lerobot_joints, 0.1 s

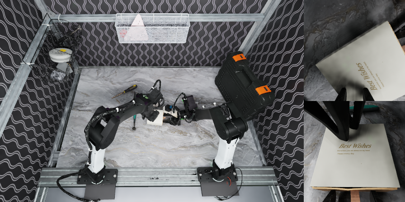R joints 19 113 50 6 -50 -47, 320 -56 21, 7 83 -55, 99 -11 -4, 42. L joints -41 115 82 -45 -1 -2, 322 31 49, 18 -13 -98, -62 -78 -1, 23. Camera -109 36 947, 51 -1 -86, -2 -100 0
{"right_j1.pos": 19.3, "right_j2.pos": 112.9, "right_j3.pos": 49.6, "right_j4.pos": 5.8, "right_j5.pos": -49.6, "right_j6.pos": -47.3, "right_grip.pos": 45, "left_j1.pos": -40.8, "left_j2.pos": 114.5, "left_j3.pos": 82.4, "left_j4.pos": -44.8, "left_j5.pos": -0.7, "left_j6.pos": -2.3, "left_grip.pos": 25}

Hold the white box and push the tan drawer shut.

{"right_j1.pos": 21.2, "right_j2.pos": 113.3, "right_j3.pos": 50.7, "right_j4.pos": 8.9, "right_j5.pos": -47.6, "right_j6.pos": -44.0, "right_grip.pos": 46, "left_j1.pos": -40.7, "left_j2.pos": 115.4, "left_j3.pos": 81.5, "left_j4.pos": -41.9, "left_j5.pos": -0.7, "left_j6.pos": -2.7, "left_grip.pos": 26}
